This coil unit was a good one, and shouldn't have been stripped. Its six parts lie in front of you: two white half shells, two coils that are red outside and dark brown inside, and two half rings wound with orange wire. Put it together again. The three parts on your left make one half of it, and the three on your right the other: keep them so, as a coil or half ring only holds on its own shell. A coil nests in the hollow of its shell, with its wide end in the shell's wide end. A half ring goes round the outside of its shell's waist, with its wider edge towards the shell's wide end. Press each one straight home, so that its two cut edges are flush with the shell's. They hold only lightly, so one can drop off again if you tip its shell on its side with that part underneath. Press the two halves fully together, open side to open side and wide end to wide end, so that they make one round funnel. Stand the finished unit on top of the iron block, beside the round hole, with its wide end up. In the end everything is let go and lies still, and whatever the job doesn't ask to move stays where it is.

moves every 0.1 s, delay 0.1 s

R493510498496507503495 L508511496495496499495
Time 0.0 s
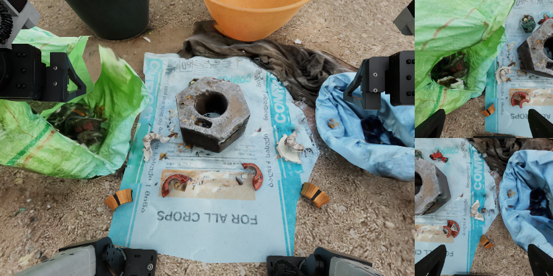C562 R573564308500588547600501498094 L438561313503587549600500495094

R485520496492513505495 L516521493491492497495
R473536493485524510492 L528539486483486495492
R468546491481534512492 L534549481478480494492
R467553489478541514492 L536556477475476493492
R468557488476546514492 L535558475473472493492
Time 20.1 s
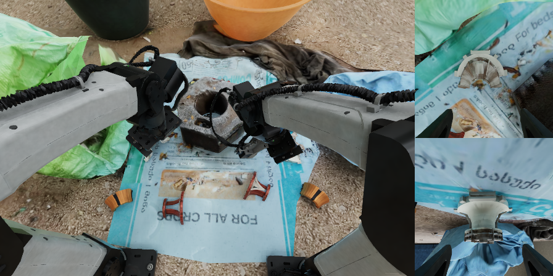C562 R558623317561577518475498597082 L467618318483597517565498576077

R505497501499499496500 L492497505502499505500
R505497501499499496500 L492497505502499504500
R505497501499499496500 L492497505502499504500
R504497501499499497500 L492497505502499504500
R503497500 L492497505502499504500
R501498500 L492497505502499504500
L493497504502499504500
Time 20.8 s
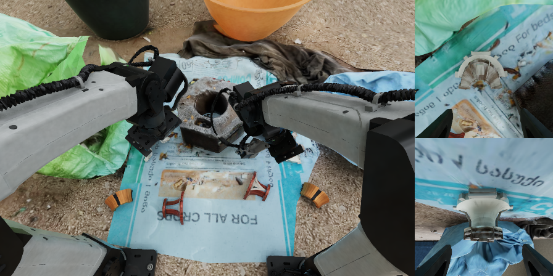C562 R559622317563575518474498597082 L466618318482597517564498576077

L496498503501500503500
L498498503
L499498502
L500499502
L500499502
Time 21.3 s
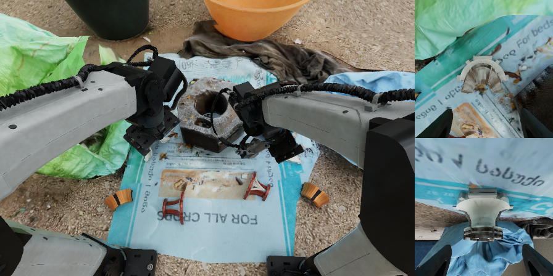C562 R559622317563575518474499596082 L465618319480596518564499577077

L500499502
L500499502
L500499502
L500498502
L500498502
L501497502
R500499502 L501497502
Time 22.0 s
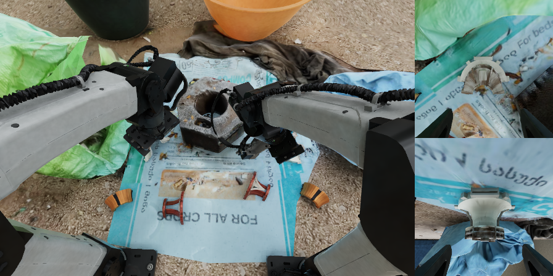C562 R560622317564575518474500596082 L465618319480596518564499577077

R505505502 L498505502500500499500
R510511502 L495511503499500498500
R512515502 L494516503
R512518501501501499500 L496519502498501498500
R509517501 L499519500498502497500
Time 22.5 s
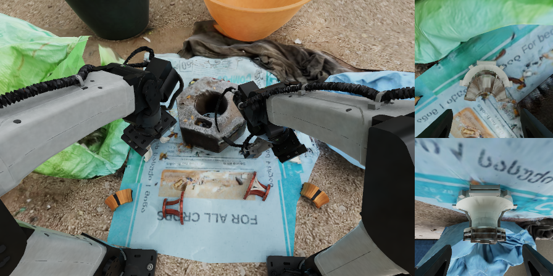C562 R563624317564575516474501597082 L462621319479596516562501578077

R507515502 L501516501499502496500
R505512501 L502512501499502496500
R505511501 L504512501500502496500
R506512501 L505513501500502496500
R507513501 L505515500499502496500
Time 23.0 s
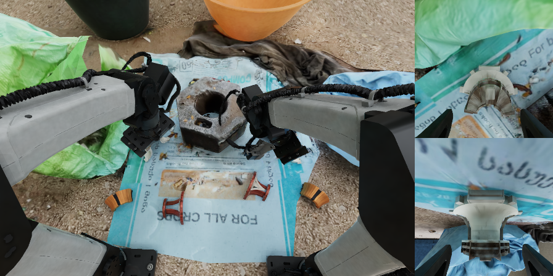C562 R565627318565574517474501597082 L461624320479596516562501578077

R507512500 L504513500499502496500
R504510500 L505511500499502496500
R502508500 L505508500500502496500
R501507500 L506507499500503496500
R501506499 L506507499499503496500
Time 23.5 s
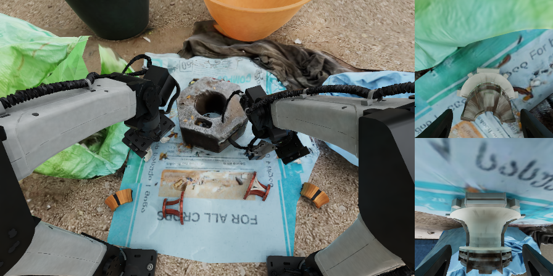C562 R566628318565574517474500597082 L461626321479596516562501578077

R502506498 L505506498499502497500
R502506498 L505506498499502497500
R501506498 L505505499499502497500
R502506498 L505506499499502497500
R502506498 L505505499499502497500
R502506498 L505505499500502497500
R502506498 L505505499500502496500
R502506498 L505505499500502496500
R501505499 L505505498499502497500
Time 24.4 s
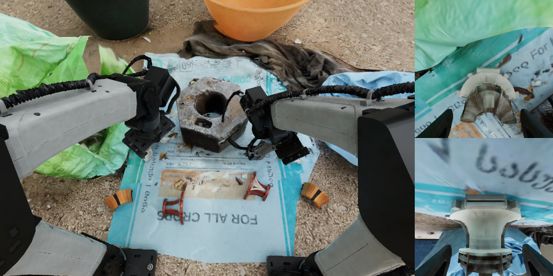C562 R566629318565574517474501597082 L461626320479597515562501578077

R500502500 L505505498499502497500
L506504498500502497500
L506504499500502496500
L505505499500502496500
L506504499500502496500
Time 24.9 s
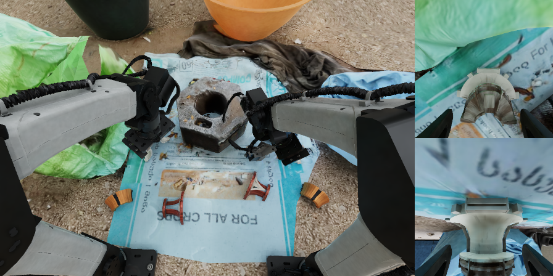C562 R566630318565574517474500597082 L461626320479597515562501578077

L508506498499503495500
L510508497499503494500
L511509497499504493500
L510509497499503494500
L509507498500503495500
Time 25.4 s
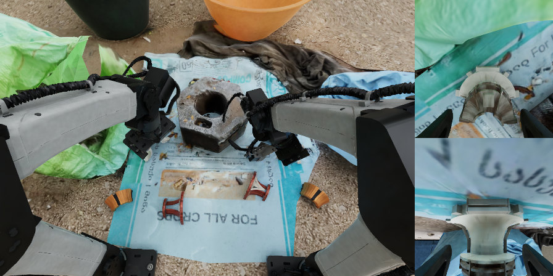C562 R566630318565574517474500597082 L461627320481597515563501578077

L505503499500502497500
L501501499500501499500
hold
L502500501
L502500501
L502500501
L502500501
L502500501
L502500501
L502500501
L502500501
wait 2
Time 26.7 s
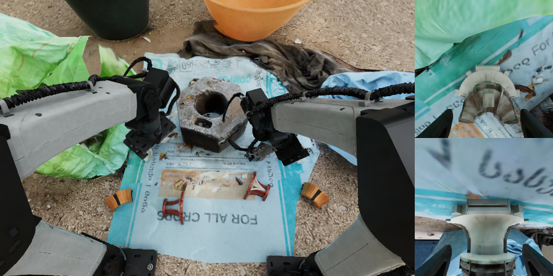C562 R566630318565574517474500597082 L462627320481597515564501577077

hold
hold
hold
hold
hold
hold
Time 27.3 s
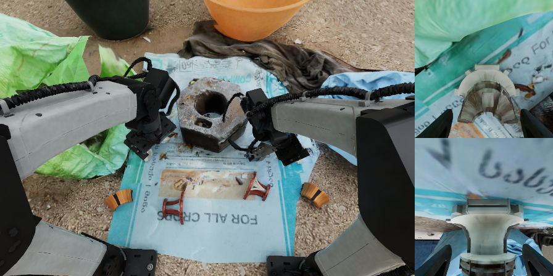C562 R566630318565574517474500597082 L462627320482597514564500577077

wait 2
R500500501500500500495 L500499500500500500495
R500500501500500500495 L500499500500500500495
R500500500500500500492 L500499500500500500492
R500500501500500500492 L500499501501500500492
R500500500500500500492 L500499501501500500492
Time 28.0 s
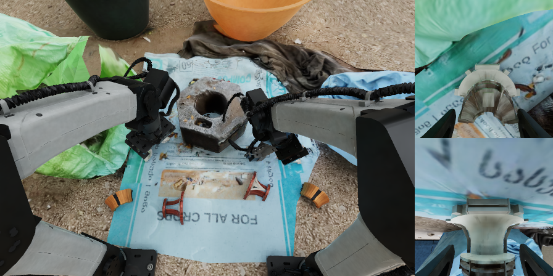C562 R566630318565574517474500597071 L462627320482597515564500577067

R500500501500500500492 L500499501501500500492
R500500500500500500492 L500499500500500500495
R500500500500500500492 L500499500500500500495
R500500501500500500492 L500499500500500500506
R500500500500500500495
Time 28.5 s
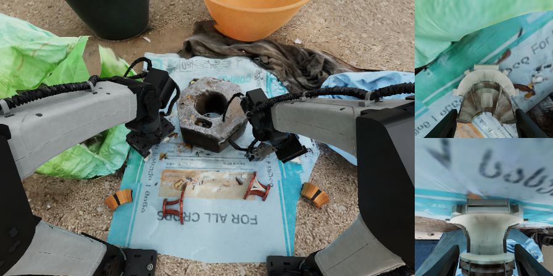C562 R566630318565574517474500597063 L462627320482597515564500577066

R500500500500500500495
R500488500500500500506 L499487497
R500476500 L497475494
R499464496500503507500 L498470489500517500500
R498453493500507514500 L498469485499534501500
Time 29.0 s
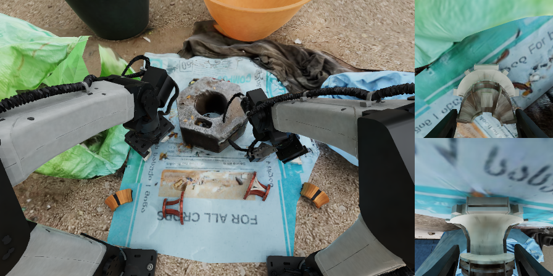C562 R567627317565574516474501597063 L462623319483597517566498575066

R495469486500512525500 L500478484498548502500
R493492478497515532500 L500492481496555504500
R487511471495516538500 L502503481494558505500
R481518471495516541500 L505505485495561504500
R474515473497516543500 L507503489497562502500
